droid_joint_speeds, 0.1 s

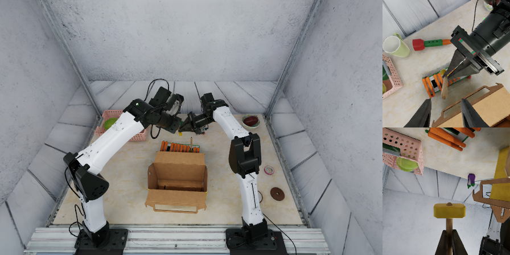R joints 18 130 123 -63 -62 98, 422 -8 220, -12 89 -45, -95 -24 -22, 7. L joints -40 109 122 -66 -8 -4, 382 15 304, 55 -27 -79, -52 -85 -7, 39. Camera -145 -56 875, 66 0 -75, 0 -100 1

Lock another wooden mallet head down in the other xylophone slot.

[0.00, 0.00, 0.00, 0.00, 0.00, 0.00, 1.00, 0.02, 0.07, 0.04, 0.04, 0.04, 0.02, 0.57]
